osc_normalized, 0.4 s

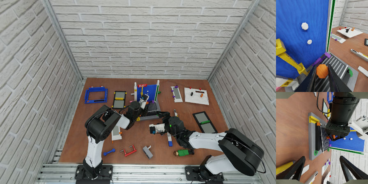R 294 -68 98, 75 48 -46, 49 8 87, 87. L 415 5 91, 77 -55 -32, -58 -81 -1, 26. Camera -121 68 897, 62 0 -78, 1 -100 1

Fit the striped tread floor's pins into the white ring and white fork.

[0.000, 0.000, 0.000, 0.000, 0.000, 0.000, -0.98, 0.001, 0.001, -0.005, 0.000, 0.000, 0.000, 0.70]
